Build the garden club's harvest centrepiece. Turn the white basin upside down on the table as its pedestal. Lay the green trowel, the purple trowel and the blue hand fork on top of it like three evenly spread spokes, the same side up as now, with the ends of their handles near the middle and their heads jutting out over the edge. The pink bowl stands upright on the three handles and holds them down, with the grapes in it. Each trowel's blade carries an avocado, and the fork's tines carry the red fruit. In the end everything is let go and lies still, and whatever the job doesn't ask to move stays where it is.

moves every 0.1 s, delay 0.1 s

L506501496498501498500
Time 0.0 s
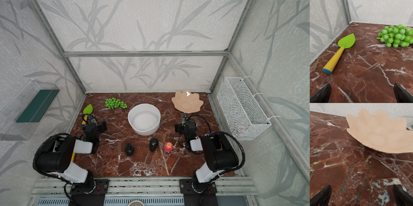C550 R546707384501546589599484507094 L398702377467536587594502535094

L513502492496502496500
L523503485492504493500
L531503480490505491500
L534507475487505489500
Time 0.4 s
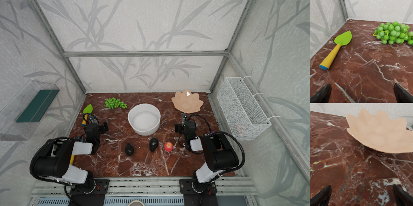C550 R546707384501546589599484507094 L403701374471540587595500531094

L535512472483504488500
R501497494496499498500 L534514470480504489500
R502495488492499497500 L534510470480503489500
R503488479487497494493 L534506470480503490500
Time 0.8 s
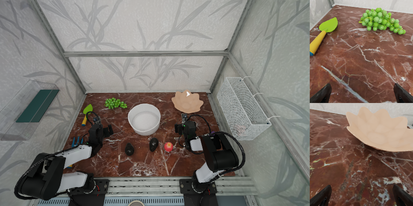C550 R547708382501549587598484507094 L414702367483554583597493525094

R504482474484496492493 L533505469479502491500
R505481469479495490486 L532504467478501492500
R506485465475495489489 L531503466478500493500
R507490458472494488485 L530501465478500494500
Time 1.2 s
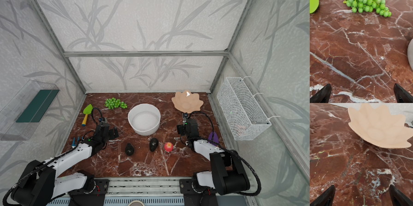C550 R548701376502558581597479512081 L427701359493568573597488521094

R508493453469494487490 L529500465478499495500
R509493450469494487485 L529499465478498496500
R511490449469494487489 L528500464478498498500
R511488447470494487486 L527502463478497500500
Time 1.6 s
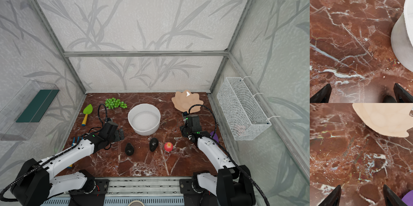C550 R549697366505576565594474523062 L439699352500581559597485519094

R511485446470494487491 L526501462478496501500
R511483446471494487492 L525501463478495502500
R511483448473494487500 L522501466480495503500
R510489457478495489500 L512503472484495503500
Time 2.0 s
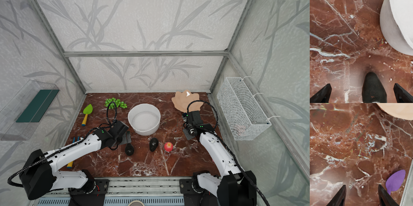C550 R551693353511589544590472534048 L451698343502590543597487521094

R509492460479496490500 L508505475485495504500
R509492465481496491500 L506505478486495504500
R508490470484496492500 L508504481487496504500
R507489474486497493500 L507503482489497504500
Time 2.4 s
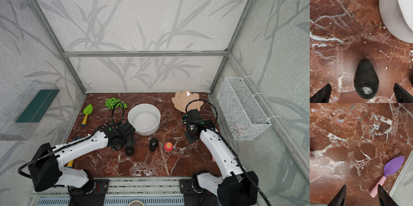C550 R553690344516594529586473542047 L456699338501595531596491525094

R507491478489497494500 L502502485491497504500
R506492481490497495500 L500502487492497504500
R506492483491498495500 L500502488493498504500
R505491484491498495500 L501503488493498504500
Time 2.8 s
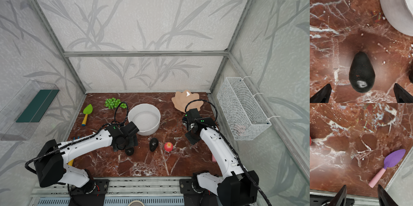C550 R554689339518596521585474546047 L459700335500597525596493527094

R505491484492498495500 L501504488492499505500
R505491484492497495500 L501504489492498505500
R505493486493498496500 L499502491494499504500
R504493489495498497500 L496501491495499504500
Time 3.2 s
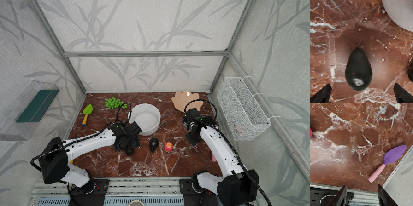C550 R555688336520597516584474548047 L461701334499598521596495528094

R503495492496498497500 L494500492496499504500
R503495493496498497500 L494499493497499504500
R503495494497498497500 L494499494497499504500
R503495494497499497500 L495499494497500504500
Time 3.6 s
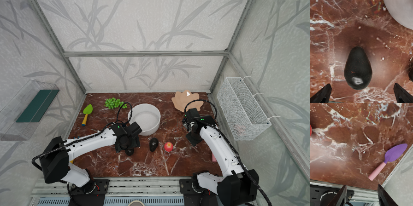C550 R555687335521597515583475549047 L462701334498598519596496529094

R503495495498499498500 L495500495497500503500
R502497496 L496501496498500503500
R502499497 L497501497
hold
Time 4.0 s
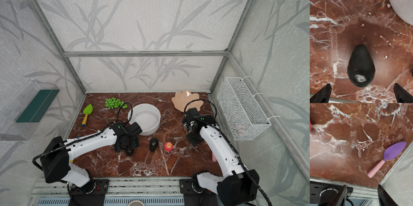C550 R555686334522597513582474550047 L460701332496598517596499529094

hold
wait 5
L500504502
L500508502
L500514503501499499500
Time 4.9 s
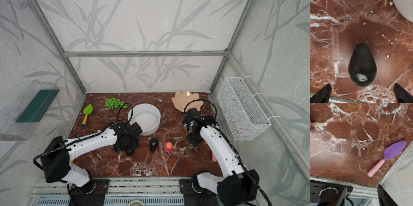C550 R556686334523597512582474551047 L460701332495599516596500529094

L499519503
L497524502
L497524502500498500500
L498519502
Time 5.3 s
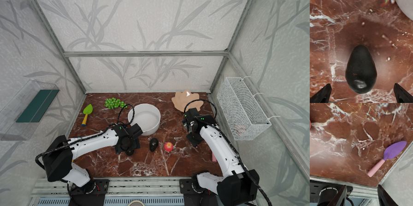C550 R556686334523597512582474551047 L461705332495599516596500529094

L498516502
L497515502
L496516501
L495515501
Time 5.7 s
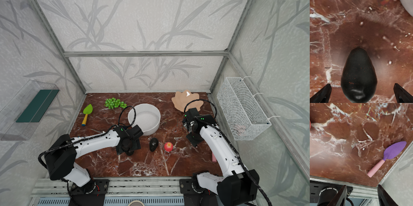C550 R556686334523597513582474551047 L461709333496598517596499530094

L495514501
L495514501
L495515500
L495513500
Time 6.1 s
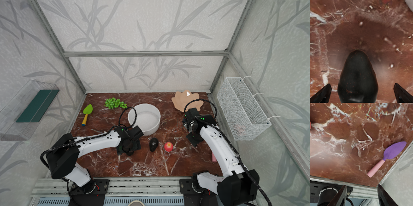C550 R556686334523597513582474551047 L462712333496598517595499530094

L494510500
L494507500
L494506499
L494506498
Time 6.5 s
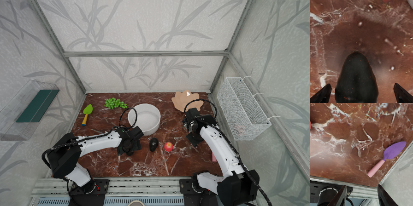C550 R556686334523597513582474551047 L462713333496598517595498530094

L493506498
L494505499
L497503500
hold
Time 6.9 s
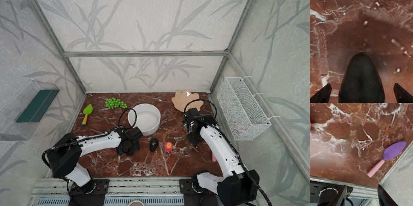C550 R556686334523597513582474551047 L460714333495599516595499531094

hold
hold
hold
hold
L500500499500500500460
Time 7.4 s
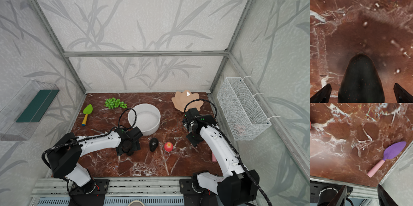C550 R556686334523597513582474551047 L460714333496598517595499531094

L500500499500500501460
L500500499500500500474
L500499500500500500492
L500499500500500500493
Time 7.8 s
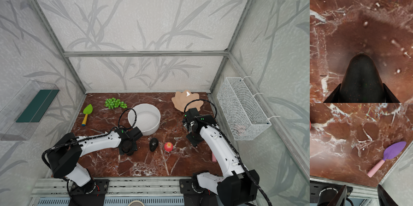C550 R556686334523597513582474551047 L460715333495598517595499531058

L500499500500500500494
L501499500500500500504
L500491501
L500484501
L495473505500501500500
L492464510501503499500
L484462518502504498500
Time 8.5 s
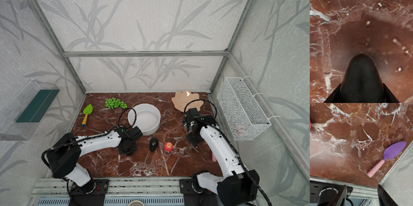C550 R555686334523597513582474551047 L459712333494599516595501531057

L476466521501505499500
L471475523499506500500
L470481524499508500500
L472485525499509499500
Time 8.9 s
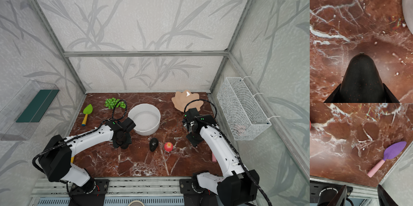C550 R555686334523597513582474551047 L451704341494598517595500531057

L473485525500510499500
L474485527501510498500
L475486529502510498500
L474488530502510498500
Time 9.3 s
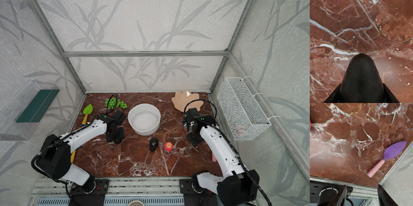C550 R555686334523597513582474551047 L439703348494599515596502527057

L474490530502510498500
L474492530501510498500
L474493531501510498500
L474493532502510498500
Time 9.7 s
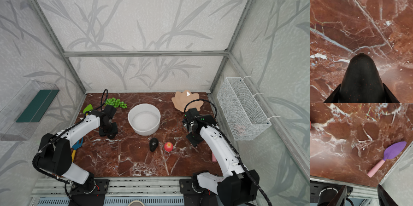C550 R555686334523597513582474551047 L428701356494599515597502523057

L474493533502510498500
L474493533503510498500
L474493534503509498500
L473494533503509498500
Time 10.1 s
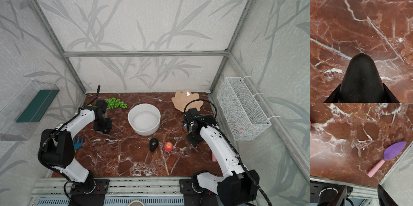C550 R555686334523597513582474551047 L418701364495599515598502518057

L472495534503509498500
L472496533503509498500
L474497530503509498500
L483497523503508498500
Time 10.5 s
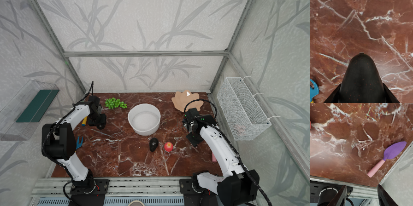C550 R555686334523597513582474551047 L407701373497599516599501514057

L487498520503508498500
L490499519503507498500
L489499520503506498500
L489499518503505499500
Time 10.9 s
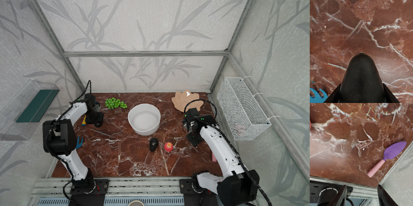C550 R555686334523597513582474551047 L402703377498599515600501509057

L493497516504504499500
L495497514504504499500
L495497515504503498500
L494499517504503498500
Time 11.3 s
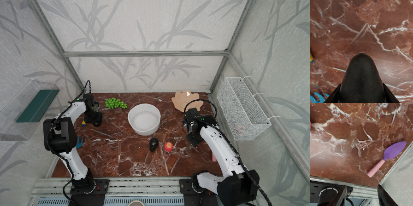C550 R555686334523597513582474551047 L399704378498599515600501506057

L493499517504502498500
L494499516504502499500
L497497515505502499500
L499495514505502499500
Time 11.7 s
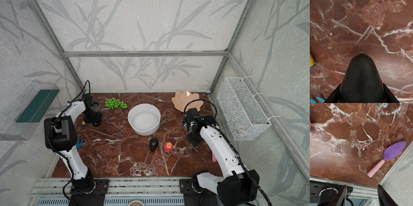C550 R555686334523597513582474551047 L397706380499599514600501505057

L499494514505502499500
L499494513505501499500
L499494513505501499500
L499494512505501498500
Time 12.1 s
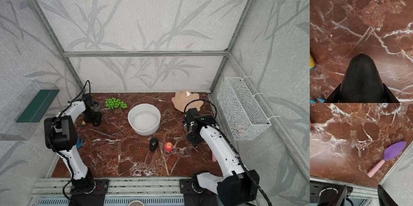C550 R555686334523597513582474551047 L397706380499599514600501503057

L500495511504501499500
L500497507503500499500
L501499503
hold
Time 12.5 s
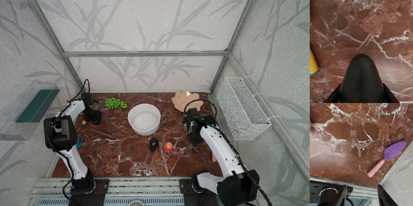C550 R555686334523597513582474551047 L397704383500598518600500503057

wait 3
L500505499
L501509499
L501514498
L501519495
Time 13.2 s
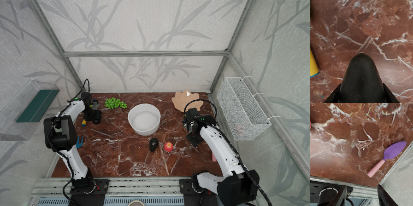C550 R555686334523597513582474551047 L397705384500598520600499503057

L502519494
L502517495
L501515497
L501514497
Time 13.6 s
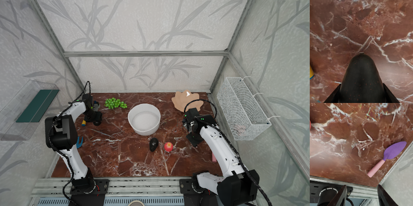C550 R555686334523597513582474551047 L397709384500598519600499503057

L501513496
L502514495
L502514495
L502513495
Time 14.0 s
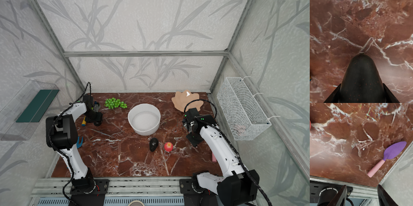C550 R555686334523597513582474551047 L397711384500598520600499503057

L501510495
L502508495
L502506494
L502506494497499500500
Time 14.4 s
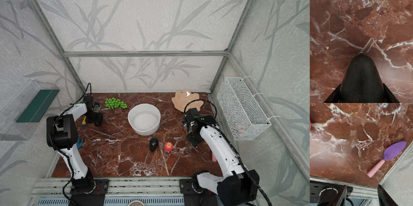C550 R555686334523597513582474551047 L397712384500598520600499503057

L502506493497499500500
L501505494
L500504494
L500502497
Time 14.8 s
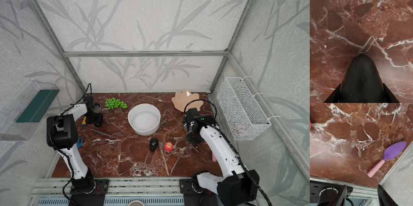C550 R555686334523597513582474551047 L397713383500598519600499503057

hold
hold
hold
hold
